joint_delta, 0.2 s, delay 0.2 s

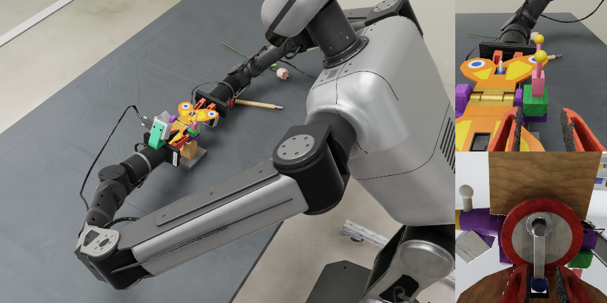R joints 4 143 -98 93 -43 45, 433 -63 113, 5 100 1, -99 5 -9, 18. L joints -12 138 -82 -70 35 104, 396 64 160, -7 -98 -19, -100 8 -1, 25. Camera -115 694 983, 34 -58 -74, -86 -50 0

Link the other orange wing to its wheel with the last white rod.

R499482504498495501501 L500500500500500500501
